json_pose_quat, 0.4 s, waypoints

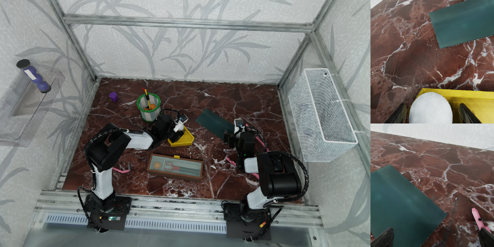R 376 -271 67, 90 6 -42, 12 -99 12, 91. L 394 16 40, 64 -47 -61, -70 -68 -21, 59. Camera -139 -43 972, 51 3 -86, 6 -100 0
{"right": {"position": [0.376, -0.271, 0.067], "rotation": [0.016, 0.840, 0.083, 0.536], "gripper": 0.091}, "left": {"position": [0.394, 0.016, 0.040], "rotation": [0.082, 0.807, -0.389, 0.436], "gripper": 0.059}}

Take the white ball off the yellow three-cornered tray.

{"left": {"position": [0.392, 0.018, 0.037], "rotation": [0.079, 0.810, -0.387, 0.432], "gripper": 0.058}}
